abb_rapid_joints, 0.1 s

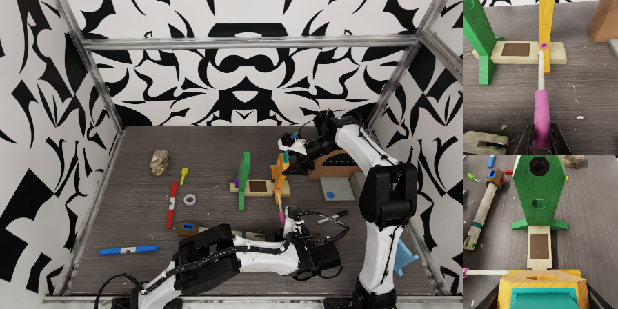R joints 8 121 107 -67 -49 -79, 416 -119 164, -1 76 -66, 100 2 1, 68. L joints -77 126 90 -37 -58 -68, 228 -106 79, 85 5 -53, 3 -100 -6, 15. Camera -126 59 882, 63 0 -78, 0 -100 0
T_ROB_R: MoveAbsJ [7.7,121.4,106.8,-66.8,-48.7,-79.5], vmax, fine, tool0;
T_ROB_R: g_MoveTo 67.8;
T_ROB_L: MoveAbsJ [-77.5,126.3,90.0,-37.1,-57.5,-68.4], vmax, fine, tool0;
T_ROB_L: g_MoveTo 15.2;

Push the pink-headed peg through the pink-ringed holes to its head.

T_ROB_R: MoveAbsJ [8.2,121.7,106.3,-66.7,-48.7,-79.9], vmax, fine, tool0;
T_ROB_R: g_MoveTo 54.2;
T_ROB_L: g_MoveTo 0.0;
